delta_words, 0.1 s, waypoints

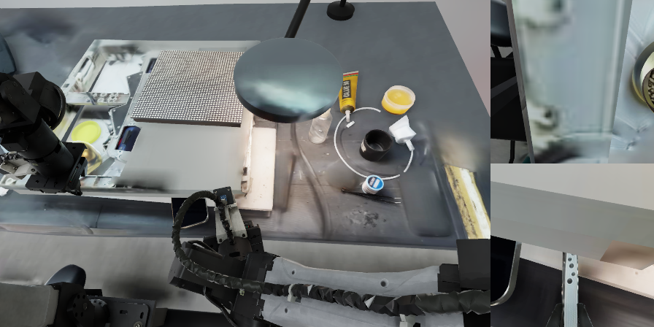R -56 526 150, -16 66 73, 98 1 20, 12. L -372 478 214, -13 99 -9, 4 9 99, 19. Camera 549, -5 88 48, 100 5 0

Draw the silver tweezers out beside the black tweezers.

R away 1 tipaway 0 close 12 L left 2 up 8 away 3 tipaway 2 tipleft 1 close 19
